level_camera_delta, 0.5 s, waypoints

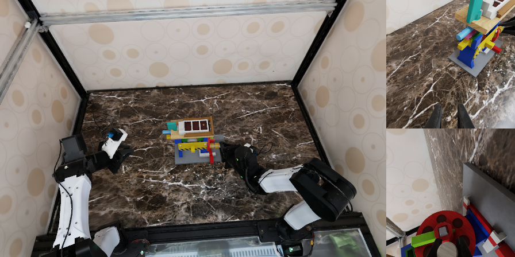R 121 842 456, -41 39 82, -4 90 -44, 15. L -233 726 376, 59 53 61, 72 0 -69, 19. Camera 927, 0 84 54, 100 0 0

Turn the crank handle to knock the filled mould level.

R481483490499490503498 L500500500
